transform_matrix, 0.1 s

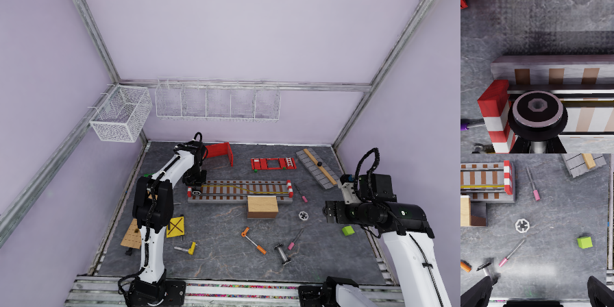R 226 -315 238, 43 0 -90, 0 -100 0, 92. L 407 211 64, 0 0 -100, 2 -100 0, 14. Camera -51 50 859, 64 1 -77, 3 -100 1
right matrix: 0.904 0.004 0.427 0.226 0.003 -1.000 0.002 -0.315 0.427 0.000 -0.904 0.238; gripper: 0.092
left matrix: 1.000 0.023 -0.001 0.407 0.023 -1.000 -0.002 0.211 -0.001 0.002 -1.000 0.064; gripper: 0.014

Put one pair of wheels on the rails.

right matrix: 0.905 0.004 0.426 0.226 0.004 -1.000 0.002 -0.315 0.426 -0.001 -0.905 0.237
left gripper: 0.033
